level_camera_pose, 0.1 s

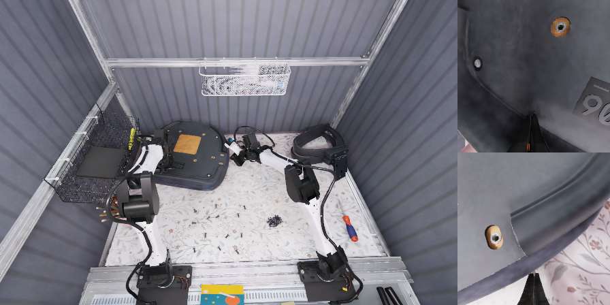R 10 851 670, -62 69 38, 54 1 84, 0. L -324 786 552, -24 94 24, 97 20 17, 0. Camera 881, -1 77 64, 100 1 0
R503713417438569538554501584000 L419697388476594524597520517000

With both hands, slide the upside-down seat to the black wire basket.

R490709417430563535547503588000 L419701376480597511597519514000
